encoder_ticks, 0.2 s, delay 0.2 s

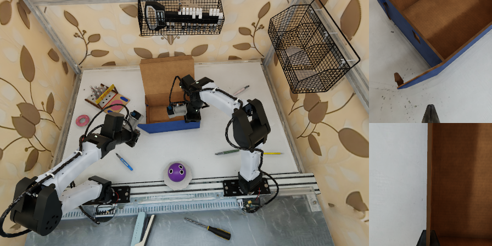R joints 32 111 89 -63 -15 -61, 304 -64 89, -7 27 -96, 100 7 -5, 3. L joints -23 62 32 -20 9 10, 257 169 89, 51 -38 -77, -60 -80 0, 0. Camera -141 -33 889, 48 -2 -88, -6 -100 -1
2411,3311,3064,1331,1876,1354,3,1790,2752,2407,1816,2150,2167,0

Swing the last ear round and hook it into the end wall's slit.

2411,3311,3063,1331,1876,1354,0,1809,2810,2447,1837,2158,2182,0
